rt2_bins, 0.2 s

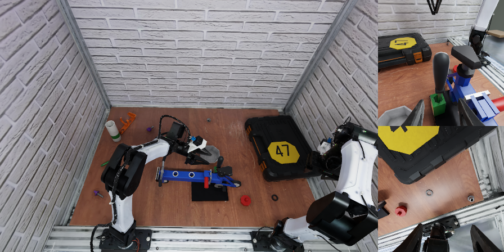R 202 -430 220, 2 -1 -100, -43 -90 0, 60. L 296 -25 153, -27 -94 -22, -96 28 2, 42. Camera -115 66 891, 63 -1 -78, 1 -100 2

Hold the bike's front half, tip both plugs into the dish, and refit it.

0 128 128 128 128 128 128 93 128 128 127 129 127 128 142
